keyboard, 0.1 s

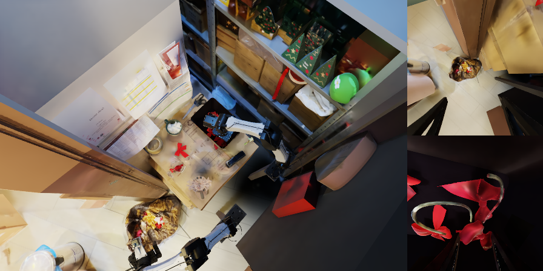R 114 1293 363, 10 99 0, 82 -8 -57, 53. L -288 1230 -230, -19 87 46, 92 -1 40, 95. Camera 1351, 0 96 27, 100 0 0

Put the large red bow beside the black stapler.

R> x13
